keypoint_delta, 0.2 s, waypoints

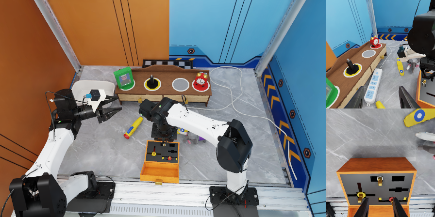R -6 775 335, 1 100 0, 100 -1 -9, 33. L -196 635 431, 90 14 41, 39 14 -91, 50. Camera 905, -1 84 54, 100 2 0

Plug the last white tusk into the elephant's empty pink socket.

R499502501505501497496501499 L501505497503497489503500499
